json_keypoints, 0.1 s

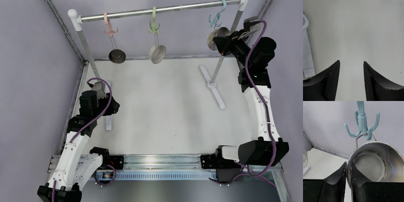R 411 -238 470, 87 48 12, 49 -85 -19, 7. L 242 232 219, 78 -26 -57, -7 -94 34, 38. Camera -164 15 973, 49 4 -87, 0 -100 -4
{"right": {"points": [306.5, -295.1, 456.2, 404.5, -226.5, 472.9, 417.5, -249.1, 467.7]}, "left": {"points": [148.0, 264.2, 286.8, 239.6, 205.1, 228.7, 243.7, 259.9, 208.8]}}

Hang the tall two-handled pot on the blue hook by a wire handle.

{"right": {"points": [309.3, -288.9, 440.8, 404.4, -226.5, 480.2, 414.9, -242.9, 475.7]}, "left": {"points": [147.9, 264.2, 286.6, 239.6, 205.2, 228.7, 243.7, 259.7, 208.8]}}
